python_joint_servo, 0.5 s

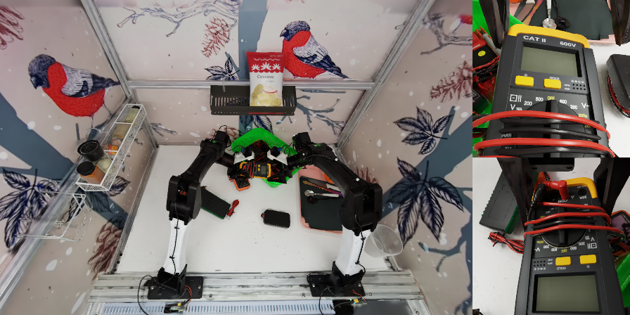R joints 14 116 104 -56 -51 -59, 410 -73 193, 3 81 -58, 100 -8 -6, 89. L joints -18 130 120 -62 55 68, 429 23 170, -10 -82 -56, -99 10 2, 66. Camera -91 91 887, 64 -2 -77, -1 -100 1
right.servo_j([0.250, 2.018, 1.809, -0.976, -0.885, -1.038])
right.gripper.move(0.089)
left.servo_j([-0.308, 2.275, 2.102, -1.081, 0.963, 1.185])
left.gripper.move(0.066)

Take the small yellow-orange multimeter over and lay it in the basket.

right.servo_j([0.315, 2.031, 1.743, -0.758, -0.831, -0.906])
left.servo_j([-0.308, 2.275, 2.101, -1.084, 0.963, 1.185])
left.gripper.move(0.026)
